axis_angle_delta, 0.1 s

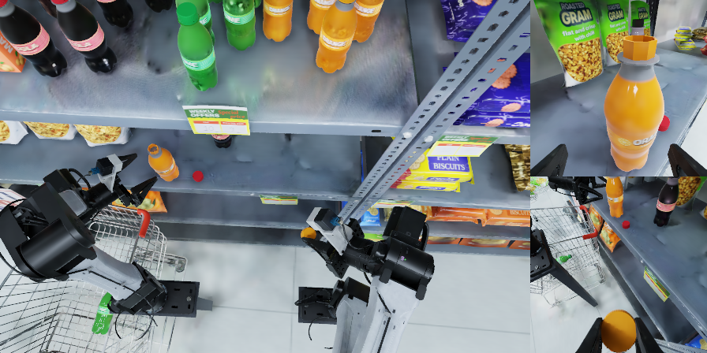R 130 -133 200, 39 73 -56, 86 -51 -6, 28. L 308 288 88, 71 -69 -16, -70 -71 -2, 86. Camera -29 -44 910, 37 2 -93, 4 -100 0

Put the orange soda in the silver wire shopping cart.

right position: 0.0 0.0 0.0; rotation: 0.19 0.43 0.88 0.1; gripper: 1.6
left position: 1.8 -2.3 0.3; rotation: -0.28 -0.96 -0.07 4.9; gripper: 8.6
